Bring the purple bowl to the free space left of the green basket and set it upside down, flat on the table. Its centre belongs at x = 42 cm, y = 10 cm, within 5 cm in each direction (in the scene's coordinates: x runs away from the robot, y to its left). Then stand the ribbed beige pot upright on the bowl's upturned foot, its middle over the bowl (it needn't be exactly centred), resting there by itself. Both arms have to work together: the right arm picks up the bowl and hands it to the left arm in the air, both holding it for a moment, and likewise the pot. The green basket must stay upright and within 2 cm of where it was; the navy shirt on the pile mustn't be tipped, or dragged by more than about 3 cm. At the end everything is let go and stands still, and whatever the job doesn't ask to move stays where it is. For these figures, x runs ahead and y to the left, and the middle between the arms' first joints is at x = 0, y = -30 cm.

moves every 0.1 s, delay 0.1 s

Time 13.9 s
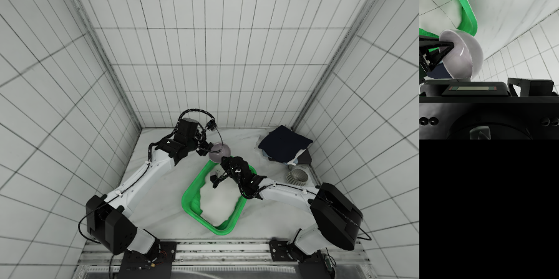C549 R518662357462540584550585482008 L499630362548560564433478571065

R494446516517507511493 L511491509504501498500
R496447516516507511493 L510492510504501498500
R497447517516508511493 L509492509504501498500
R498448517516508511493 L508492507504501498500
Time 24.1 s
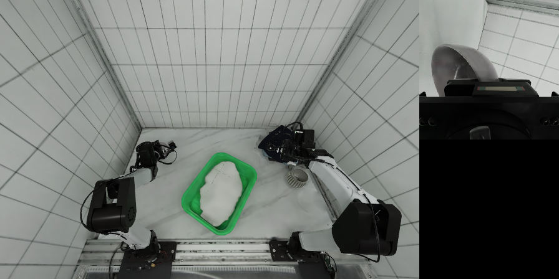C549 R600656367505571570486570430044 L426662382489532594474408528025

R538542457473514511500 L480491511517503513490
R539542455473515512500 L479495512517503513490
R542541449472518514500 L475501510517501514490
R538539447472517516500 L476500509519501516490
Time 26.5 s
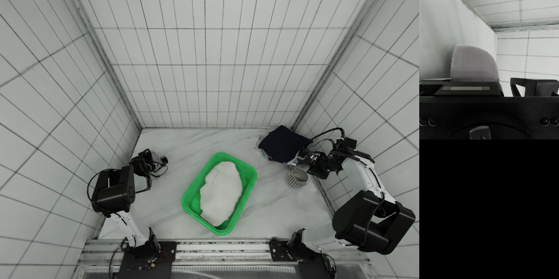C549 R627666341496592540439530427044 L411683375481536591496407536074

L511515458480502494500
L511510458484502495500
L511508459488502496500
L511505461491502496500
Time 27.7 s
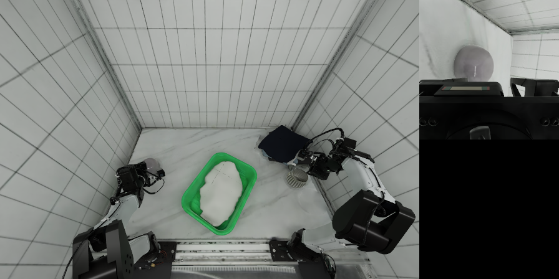C549 R627667340496592538438528426044 L415672347481554582492416554074

L516475493498507483500
L520481493498507483500
L520486494498507484500
L519487494498506485500
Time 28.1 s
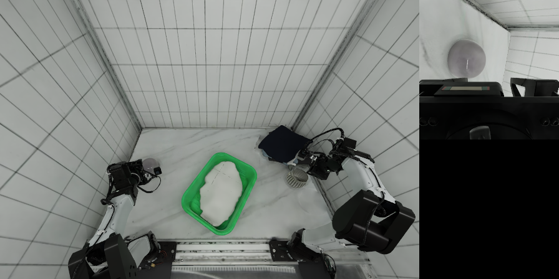C549 R627667341496592539439528426044 L416665345489555583486417554074

L517485496499506487500
L515484497500505488500
L514484497500505489500
L514484497500505489500
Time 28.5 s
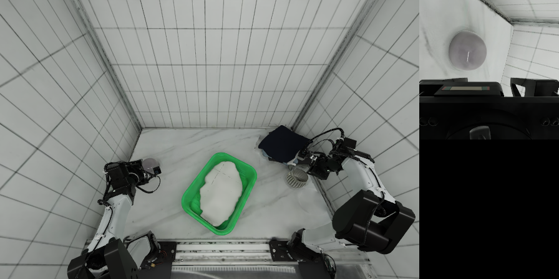C549 R627667341496592539439529426044 L418662344496557582481419555074

L514484497501505489500
L513486498501504491500
L511488498501503492500
L510489499500503493500
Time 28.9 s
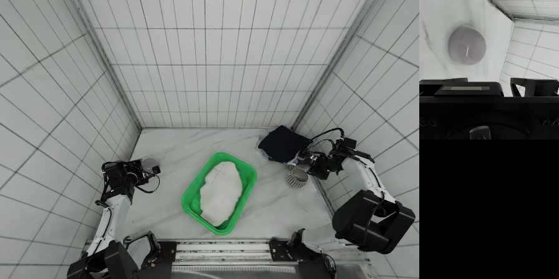C549 R627667341496592539439529426044 L419661343499557582478420555074

L509490500500503494500
L509490500501503495500
L509490500501503495500
L507492500501503496500
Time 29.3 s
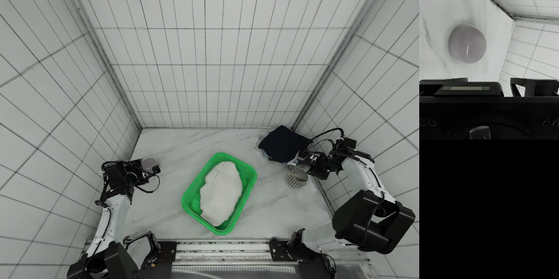C549 R627667341496592539439529426044 L420660343501557582476420556074

L505494500500502497500
L503498500
L502501499
hold
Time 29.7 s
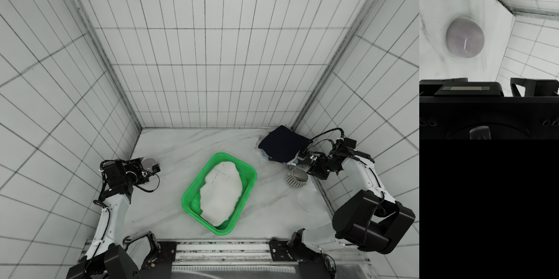C549 R627667341496592539439529426044 L421658343505556582475421556074

hold
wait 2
R499507503
R499515507
R499526511
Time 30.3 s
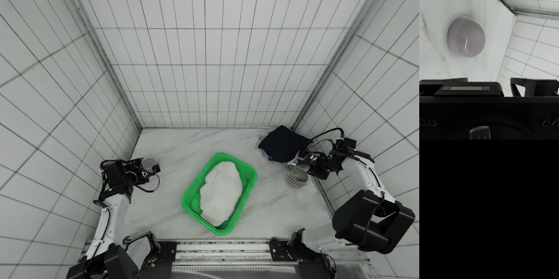C549 R627667341497592539439529427044 L421658343505557582475421556074

R498534511
R496535510
R498527508
R499521507
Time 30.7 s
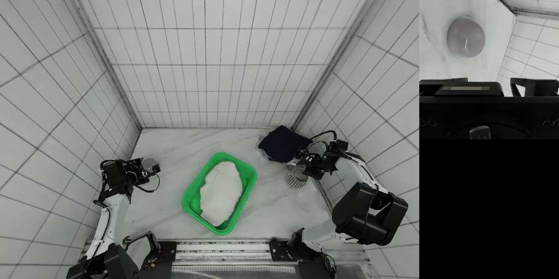C549 R627675345496592539439528426044 L421658343505557582475421556074

R500518505
R499519503
R498519502
R498517500
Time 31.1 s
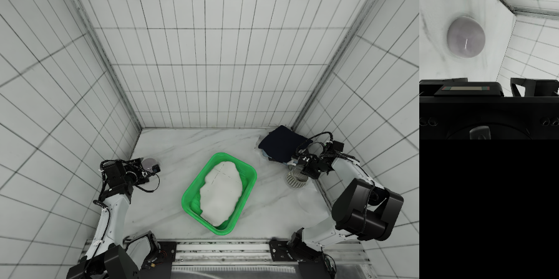C549 R627679348496592540439530426044 L421658343505557582475421556074

R497516500
R497516499
R497516499
R497514497
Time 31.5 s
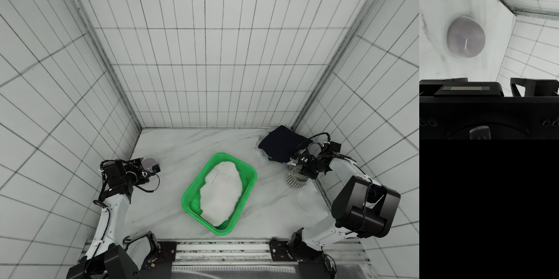C549 R627682349496591541439530426044 L421658343505557582475421556074

R498511496
R497509495
R497509495
R497509494
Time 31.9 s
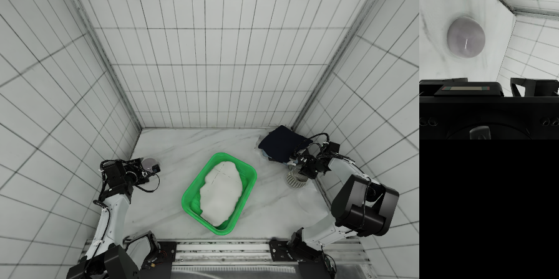C549 R627683350497591541439531427044 L421658343505557582475421556074

R497509494
R497507495498501500460
R498504497499501500460
R499502499500501500478
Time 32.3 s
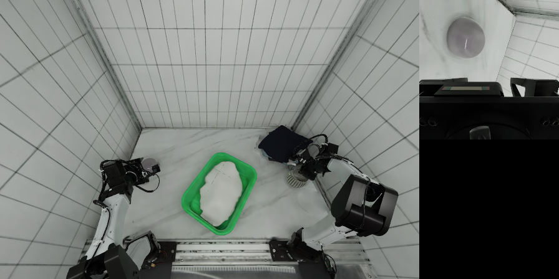C549 R627685349497592539439529427016 L421658343505557582475421556074

R499501498500500501491
R499501498499500501491
R499501498500500501491
R499501498
R499501498
R499501498
R499501498
R499501498
R499501498
R499501498
R498501498
R497494498501500500491 L505499503501500498518
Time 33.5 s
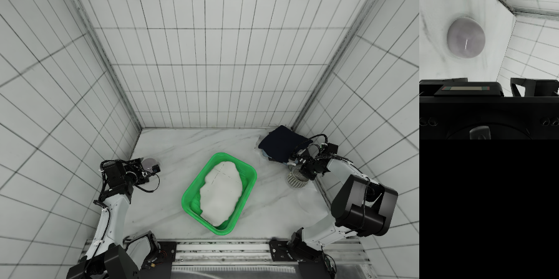C549 R627685349497592540439530427010 L421658343505557582475421556074

R495486498504500499491 L510498505502501497518
R493471499508500497491 L519497509503501494510
R490457500511500495491 L526496512504501492500
R491447503514500494491 L527494513505501491500
